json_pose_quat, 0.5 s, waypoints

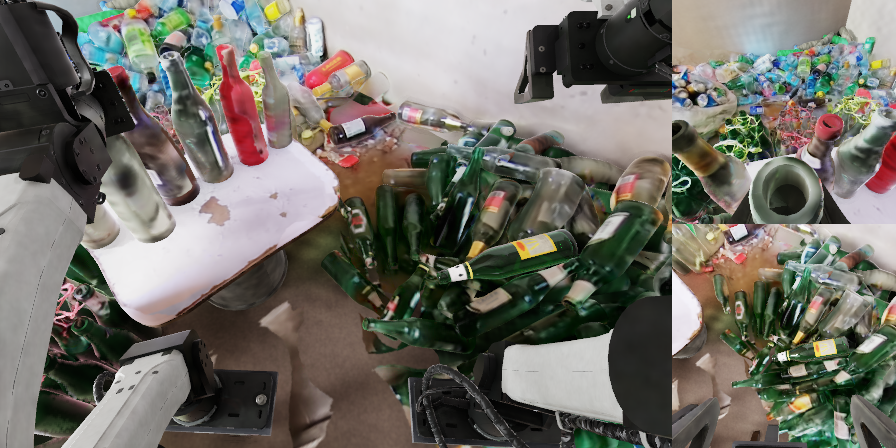R 276 -239 590, 49 1 -87, 3 -100 0, 94. L 283 337 568, 78 53 -33, 55 -83 -4, 33. Camera -83 -1 832, 58 3 -81, 4 -100 -1
{"right": {"position": [0.276, -0.239, 0.590], "rotation": [0.003, -0.967, -0.015, -0.254], "gripper": 0.094}, "left": {"position": [0.283, 0.337, 0.568], "rotation": [0.184, -0.784, -0.222, -0.550], "gripper": 0.033}}

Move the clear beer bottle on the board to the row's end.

{"left": {"position": [0.279, 0.368, 0.582], "rotation": [0.227, -0.734, -0.267, -0.581], "gripper": 0.000}}
